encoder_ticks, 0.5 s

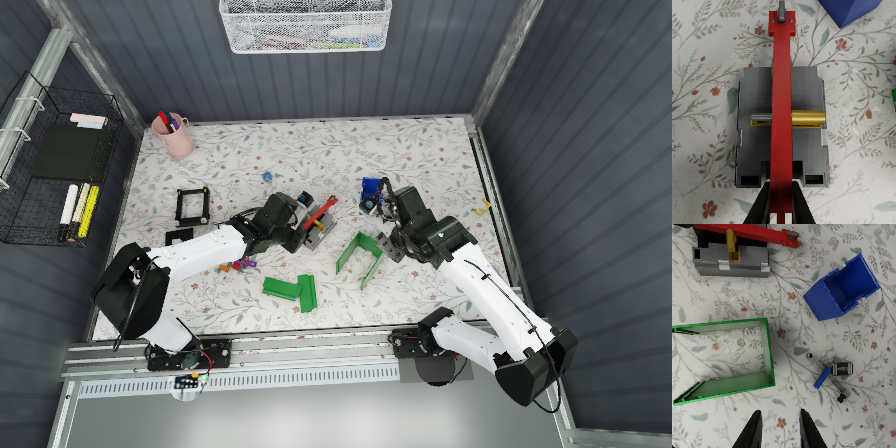R joints 31 58 58 -60 5 -20, 220 -194 190, 48 19 -86, 69 -68 24, 26. L joints -44 94 56 -17 -2 -2, 295 23 81, 44 -39 -81, -66 -75 0, 14. Camera -146 -48 965, 46 -3 -89, -5 -100 0
2396,2703,2706,1369,2100,1816,26,1552,3114,2682,1860,2028,2024,14

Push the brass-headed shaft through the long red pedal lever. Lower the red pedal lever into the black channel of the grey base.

2309,2722,2738,1385,2067,1968,26,1552,3117,2682,1860,2022,2024,0
